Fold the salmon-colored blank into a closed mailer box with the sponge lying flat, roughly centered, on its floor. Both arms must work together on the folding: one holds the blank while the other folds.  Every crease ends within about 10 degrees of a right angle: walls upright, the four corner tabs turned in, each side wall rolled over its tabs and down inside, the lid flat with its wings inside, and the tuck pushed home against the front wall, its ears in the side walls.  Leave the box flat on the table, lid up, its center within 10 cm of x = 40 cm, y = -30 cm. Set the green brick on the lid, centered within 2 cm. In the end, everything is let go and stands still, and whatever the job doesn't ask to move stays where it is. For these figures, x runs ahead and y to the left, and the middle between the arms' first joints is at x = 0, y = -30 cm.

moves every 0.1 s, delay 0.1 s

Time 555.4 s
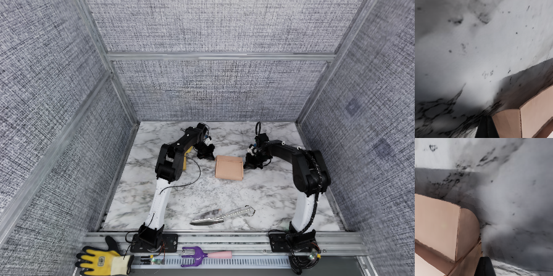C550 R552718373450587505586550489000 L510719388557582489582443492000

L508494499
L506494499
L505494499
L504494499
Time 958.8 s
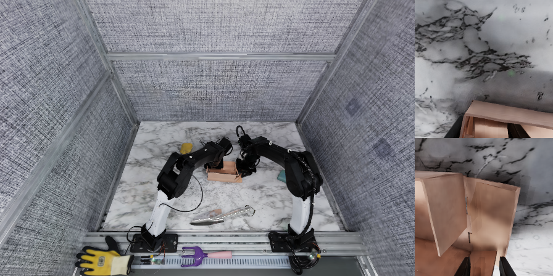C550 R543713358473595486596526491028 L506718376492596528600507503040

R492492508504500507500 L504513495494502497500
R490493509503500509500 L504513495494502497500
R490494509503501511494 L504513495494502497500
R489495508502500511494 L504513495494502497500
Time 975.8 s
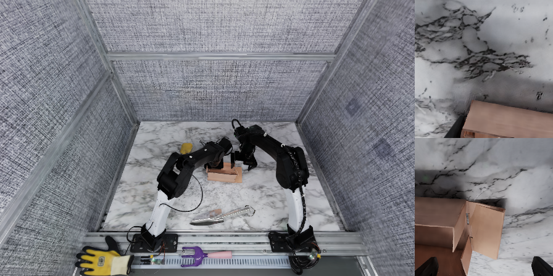C550 R545708365489597480599509491089 L506718376493596528600507503040

R501515508508501493500 L504513495494502498500
R499517512510501496500 L504513495494502498500
R496514515511502498500 L504513495494502497500
R495512515511502500500 L504513495494502497500
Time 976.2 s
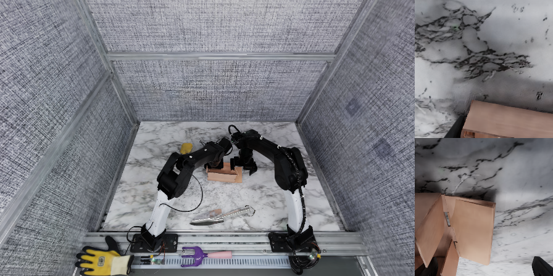C550 R546715360498597476600500492089 L506718376493596528600507503040

R494505518512502501500 L504513495494502498500
R494502518512501502500 L504513495494502498500
R497498520511501502500 L504513495494502497500
R499497521511501502500 L504513495494502497500
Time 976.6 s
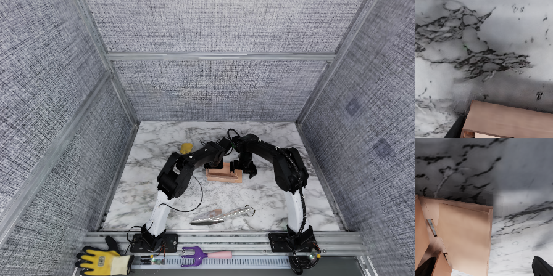C550 R547717358499597478600499491089 L506718376493596528600507503040

R499496521511501502500 L504513495494502498500
R502496521510501502500 L504513495494502498500
R504496522510501502500 L504513495494502497500
R502497522510501502500 L504513495494502497500
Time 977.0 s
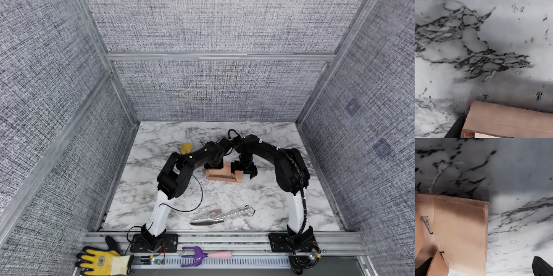C550 R547717357499598478600499491089 L506718376493596528600507503040

R503497522510501502500 L504513495494502497500
R503496522510500502500 L504513495494502498500
R503496523509500502500 L504513495494502498500
R501496523509500502500 L504513495494502497500
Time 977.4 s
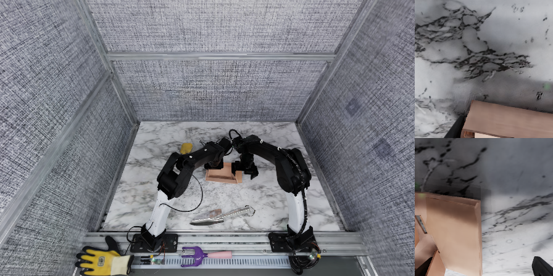C550 R548717357499598479600499491089 L506718376493596528600507503040

R500496522509500502500 L504513495494502497500
R499496522509500502500 L504513495494502497500
R499496522509500502500 L504513495494502498500
R498496520509500502500 L504513495494502498500
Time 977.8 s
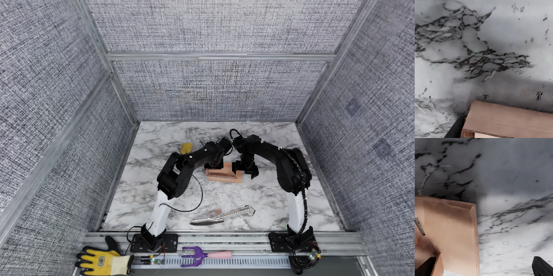C550 R549717358498598480600500491089 L506718376493596528600507503040

R498496517508500502500 L504513495494502497500
R498496515507501501500 L503513495494502498500
R498498511505501501500 L504513495494502498500
R499500507 L504513495494502498500
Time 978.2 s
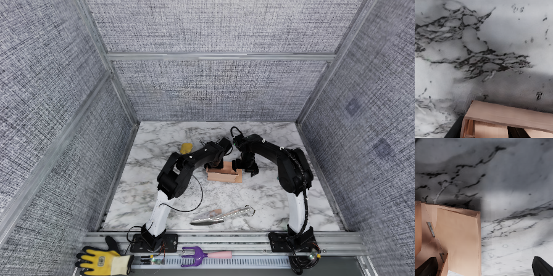C550 R548716362497599486600502491089 L506718376493596528600507503040

R500501503 L504513495494502497500
R501501499 L504513495494502497500
R500501497 L504513495494502498500
R500501496 L504513495494502498500
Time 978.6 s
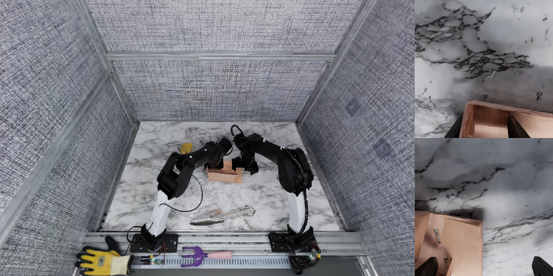C550 R548716363497599488600502491089 L506718376493596528600507503040

R500501496 L504513495494502498500
R500501496 L504513495494502498500
R500501496 L503513495494502497500
R500501497 L504513495494502497500
R500501497 L504513495494502498500
R499501498 L504513495494502498500
R499500496 L504513495494502498500
R499499494499501500500 L504513495494502498500
R500492494 L504513495494502498500
R500485493499501501500 L504513495494502498500
R500477494499501503500 L504513495494502497500
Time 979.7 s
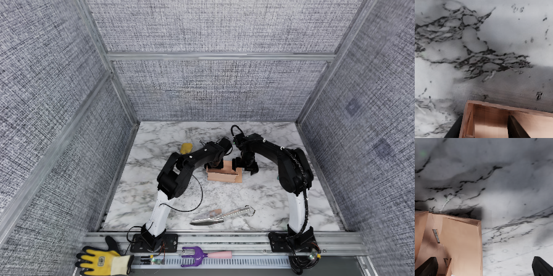C550 R549715363497599487599502489089 L506718376493596528600507503040

R499469496500500506500 L504513495494502497500
R496466500501500509490 L504513495494502498500
R495465502501499512490 L504513495494502498500
R493473505501499514469 L502510496494502497500
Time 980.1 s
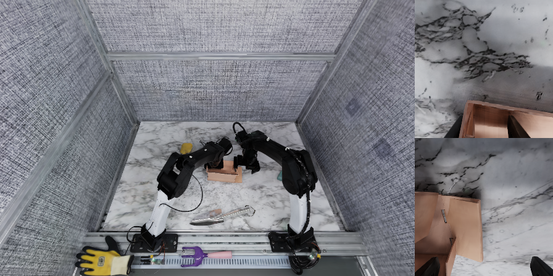C550 R549707363492599489599507488081 L506718376493596528600507503040

R490479507500498515475 L500507498494502498500
R486486511500497514461 L498502499494502498500
R483489514501497512474 L496498500494502498500
R486494510501496509486 L496493498495502498500
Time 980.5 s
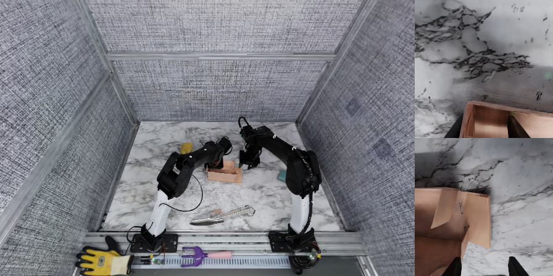C550 R547701366480598491597518487031 L506718376494596526600506503040

R490502504499497505500 L495487497495502498500
R494507500497497503500 L495475494496502499500
R496508500497497502500 L495463492496502499500
R496508500497497502500 L497458493494506494500
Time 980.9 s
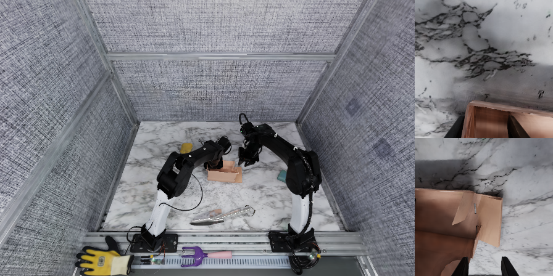C550 R546700367477597491597521488031 L505718374493597522600507502040

R496507500498498502500 L500454495493510487500
R497506500 L501452496492514483500
R498503501 L501449496492516480500
R499502501 L510454496492514477487
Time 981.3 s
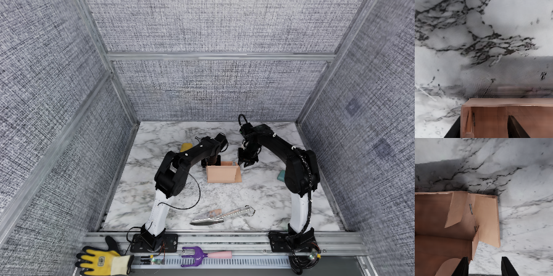C550 R545701367476597489597522489031 L503714373502599512600498495040

L516461494492511476487
L520468493493509476479
L521471494494507478486
L519472496495506480492
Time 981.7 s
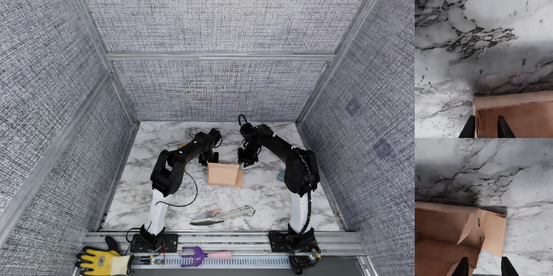C550 R545701367476596489597523489031 L506711371519598502598481490015

L518474497495505481486
L517476499495504481486
L517478500495504481494
L514480501497503484494
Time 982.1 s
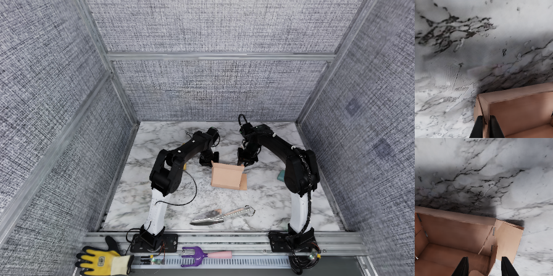C550 R545701367476596489597523489031 L509710370531595494595469490007

L512480502499503487494
L510479503501503490494
L508479503501503491494
L507480504501502492494
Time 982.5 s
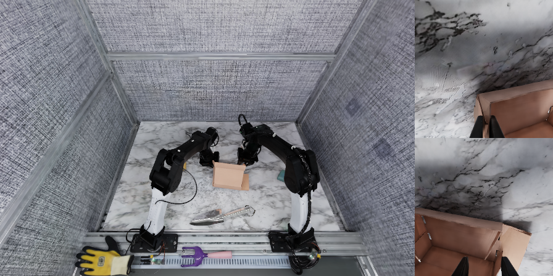C550 R545701367476596489597523489031 L510710369535593492593464490007

L507480504502502492494
L505482504502502494494
L503486502501501496494
L502488501501501497494
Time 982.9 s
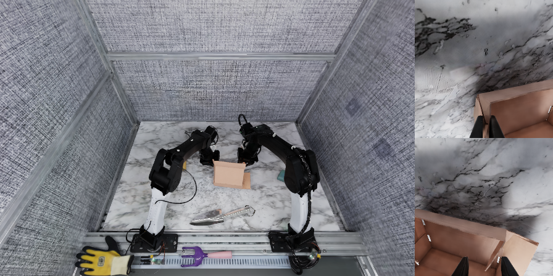C550 R545701367476596489597523489031 L512708371540591492591460489007

L501491499
L499494498
L499495499
L499495500
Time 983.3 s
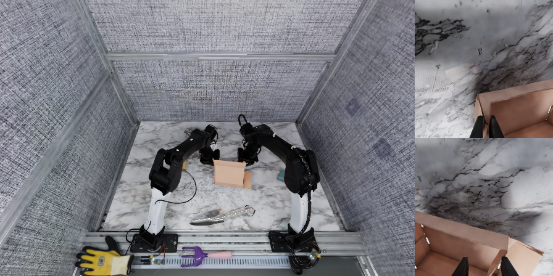C550 R545702367476596489597523489031 L512707370541591491590458489007

L500495500
L500495501
L500497501
hold
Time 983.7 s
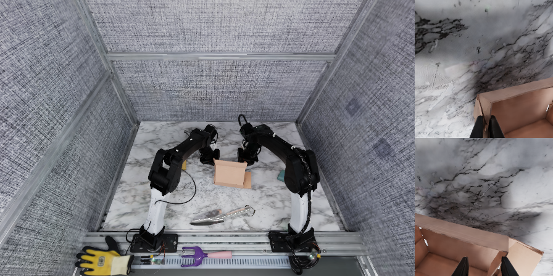C550 R545702367476596489597523489031 L512706370541591492590458488007

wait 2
R501490501
R502480501
R502476505
R501474509
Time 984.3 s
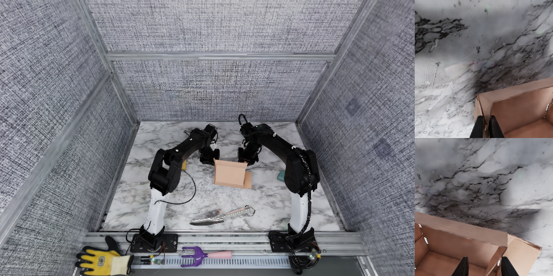C550 R545698367476596489597523489031 L512706370541591492590458488007

R501484512500499501500
R501494514499498502500
R500502523499497505500 L493502506501497500494
R498505531500495509500 L486504510501493501494
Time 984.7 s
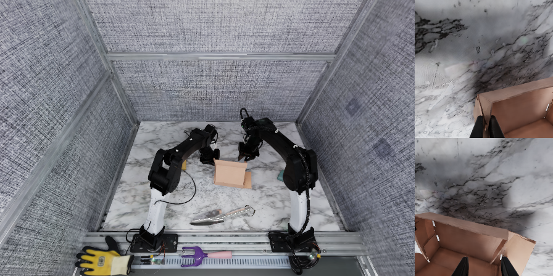C550 R546695373474596490596524488031 L512706370541591492590458488007

R495504536502494512489 L480506514500491501494
R494504535502494514489 L477508515500489501494
R489506527502493514486 L477511514499489501494
R485509522502493514491 L478513512499489501494
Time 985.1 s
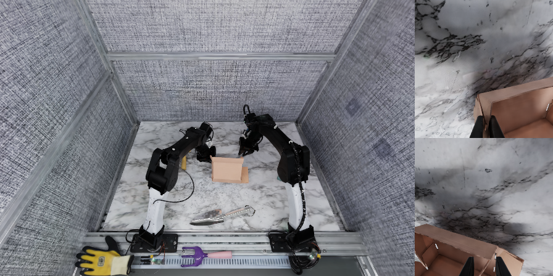C550 R546699385465593491593534491017 L506706376542590497590457496007

R486506511502494510495 L485510508499492501494
R484507510503495510488 L490510504499495501494
R484506510504495509488 L494509502500497501494
R484509511504496509500 L495510500
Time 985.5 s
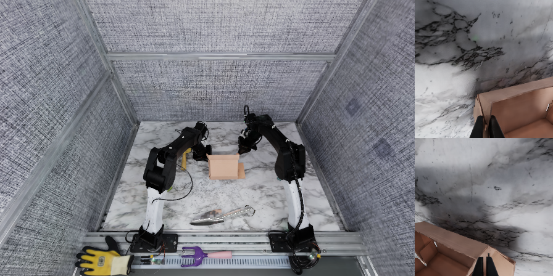C550 R543702388458590490591541494000 L503707378543590499590457501007

R485512509502496508500 L494510500
R487512507502496508500 L494509500
R488508505502496507500 L495509500
R490504504502497505500 L495512499
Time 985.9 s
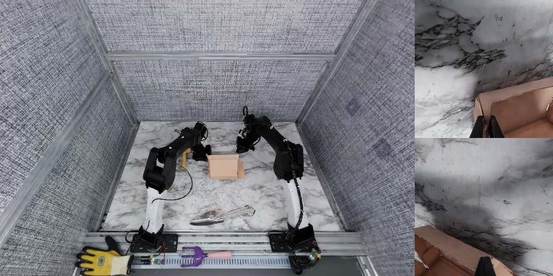C550 R541706390454588490589545496000 L502707379543590500590457501007

R492501503502497504500 L496514498
R494501502501498504500 L496517498498499502494
R494501501501498503500 L496518498
R494501501501498503500 L496517498
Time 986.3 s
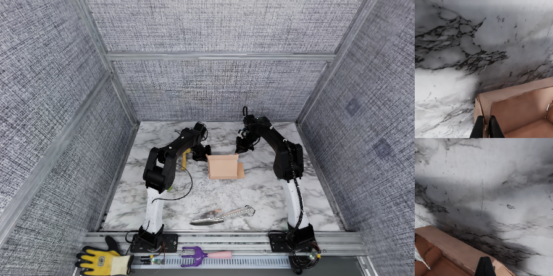C550 R540706391453588491588547497000 L502708379543590501590457501007

R495502500500498502500 L496517497498499502494
R498502500 L496515497497499502494
L496515497498499502494
R499498500 L496514497498499502494
